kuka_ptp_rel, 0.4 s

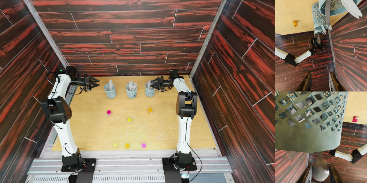R joints -3 137 116 -43 -76 107, 525 -168 163, 16 96 -23, -98 12 -16, 31. L joints 9 128 125 -78 70 -88, 471 222 241, 20 -92 -35, 97 15 18, 29. Camera -114 -63 881, 62 1 -78, -1 -100 -1

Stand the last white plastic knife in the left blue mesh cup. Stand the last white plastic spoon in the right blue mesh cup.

R: PTP_REL {A1 -0.07, A2 0.52, A3 0.48, A4 -0.91, A5 -0.23, A6 -0.66}
R: GRIP(43.4)
L: PTP_REL {A1 1.37, A2 -2.17, A3 -3.83, A4 -2.09, A5 0.29, A6 4.43}
L: GRIP(30.0)
